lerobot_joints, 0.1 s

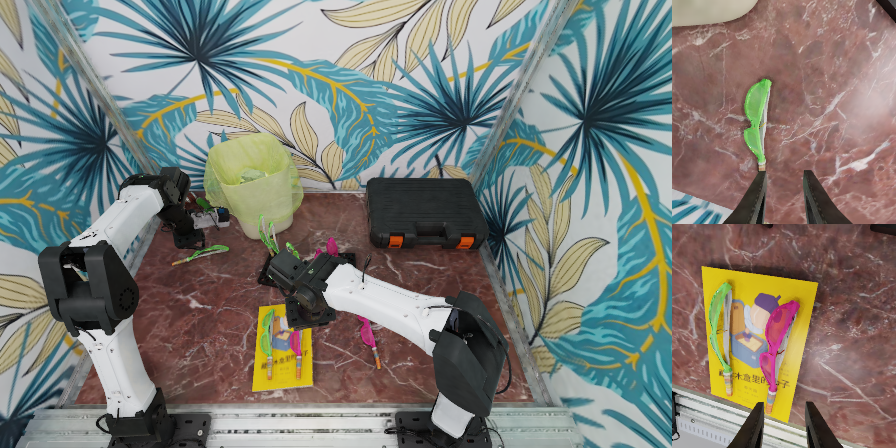R joints 54 101 81 -60 -3 42, 207 -3 117, 4 18 -98, 22 -96 -17, 30. L joints 3 120 108 -71 5 68, 433 312 112, 10 -7 -99, -91 -42 -6, 30. Camera -33 -62 793, 62 -2 -79, -1 -100 1
{"right_j1.pos": 54.4, "right_j2.pos": 101.0, "right_j3.pos": 81.5, "right_j4.pos": -59.8, "right_j5.pos": -2.9, "right_j6.pos": 42.4, "right_grip.pos": 32, "left_j1.pos": 3.1, "left_j2.pos": 120.0, "left_j3.pos": 107.7, "left_j4.pos": -71.0, "left_j5.pos": 4.5, "left_j6.pos": 67.5, "left_grip.pos": 32}

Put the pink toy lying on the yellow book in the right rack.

{"right_j1.pos": 57.0, "right_j2.pos": 105.9, "right_j3.pos": 87.9, "right_j4.pos": -69.5, "right_j5.pos": -5.0, "right_j6.pos": 50.0, "right_grip.pos": 33, "left_j1.pos": 5.0, "left_j2.pos": 126.4, "left_j3.pos": 116.1, "left_j4.pos": -79.9, "left_j5.pos": -4.0, "left_j6.pos": 71.3, "left_grip.pos": 33}
